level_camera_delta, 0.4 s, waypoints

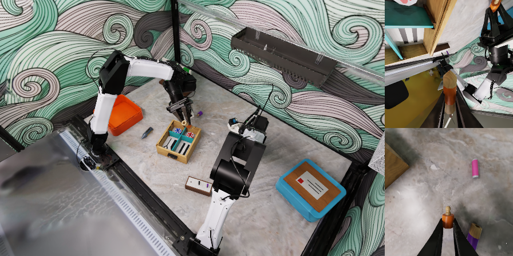R 182 778 540, -21 84 50, 93 2 36, 19. L -27 650 564, 33 42 -85, 88 -47 12, 20. Camera 821, 0 77 64, 100 0 0

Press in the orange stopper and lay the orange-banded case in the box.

R462462446493521512488 L532509535511500474488
